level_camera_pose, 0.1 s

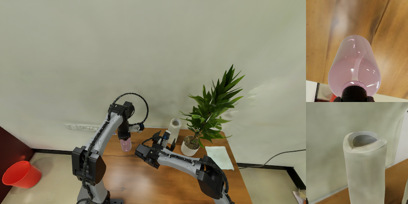R 105 700 385, 48 16 86, 86 10 -50, 93. L -144 705 377, -2 100 -1, 25 -1 -97, 25. Camera 890, 2 72 69, 100 -3 0
R526675346548516586586510450093 L464676344498600499525499403025

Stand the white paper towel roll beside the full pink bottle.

R529677347554518582584499445093 L462672349504600505555502416000
